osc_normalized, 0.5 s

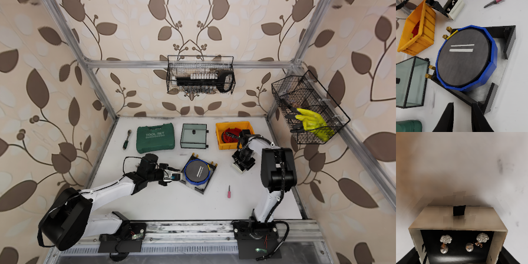R 330 -293 24, 0 1 -100, -77 -64 -1, 73. L 246 66 101, 34 -74 -57, -84 4 -54, 22. Camera -121 -35 885, 63 -1 -78, -1 -100 0

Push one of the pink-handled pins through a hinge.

[-0.004, 0.005, -0.004, 0.002, 0.000, 0.007, -0.50, 0.018, 0.032, -0.018, 0.018, 0.410, 0.365, 0.41]
